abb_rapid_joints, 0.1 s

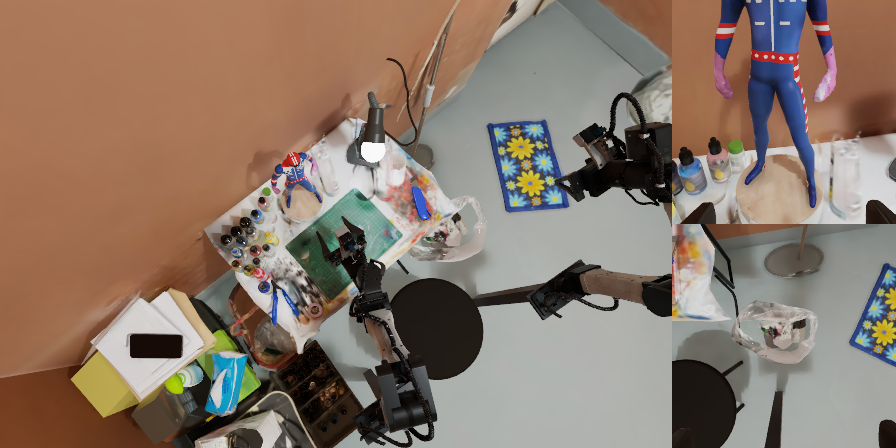R joints -14 76 98 -84 -7 -12, 270 -355 315, 47 1 -88, 0 -100 -1, 94. L joints -19 103 47 51 -19 -1, 489 195 199, 100 -1 -7, -1 -100 -1, 73. Camera 283 312 1185, 21 -13 -97, -53 -85 0
T_ROB_R: MoveAbsJ [-13.9,76.4,97.8,-84.4,-7.2,-12.1], vmax, fine, tool0;
T_ROB_R: g_MoveTo 94.0;
T_ROB_L: MoveAbsJ [-19.4,102.7,47.2,50.9,-18.7,-0.9], vmax, fine, tool0;
T_ROB_L: g_MoveTo 72.8;

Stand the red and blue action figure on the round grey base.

T_ROB_L: MoveAbsJ [-17.2,97.5,44.2,52.2,-9.7,0.2], vmax, fine, tool0;
T_ROB_L: g_MoveTo 73.7;
